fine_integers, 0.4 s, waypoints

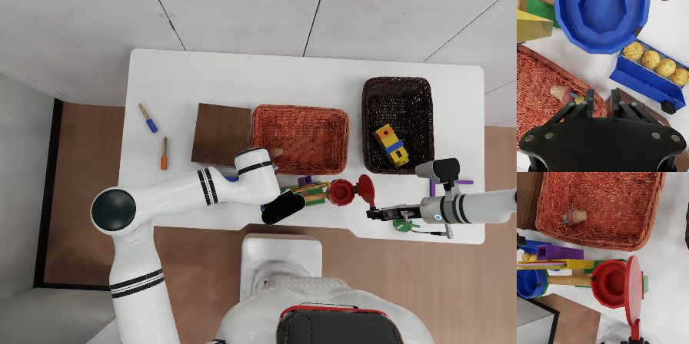R 243 -179 205, -12 50 -86, 20 -84 -51, 16. L 320 117 157, 3 -2 -100, -50 86 -3, 18. Camera 275 115 955, 8 1 -100, 5 -100 -1
24271,-17925,20530,-25921,-3026,834,1603,32033,11707,15713,-8116,30115,-423,1770

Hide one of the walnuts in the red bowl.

24271,-17928,20521,-25921,-3026,834,0,28698,13824,11470,-10329,29671,-228,1789
